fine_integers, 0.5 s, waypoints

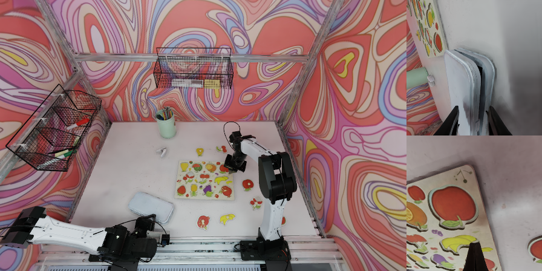R 350 -197 41, -3 19 -98, -34 -92 -16, 0. L 109 167 45, 70 -26 -67, -63 24 -74, 35. Camera -127 -48 895, 65 -1 -76, -1 -100 0
34974,-19665,4107,-29166,5111,928,0,10903,16726,4517,-14295,20638,-9170,3527

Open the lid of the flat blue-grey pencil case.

34968,-19664,4091,-29159,5135,920,0,11861,15801,4483,-14140,20819,-9368,3462
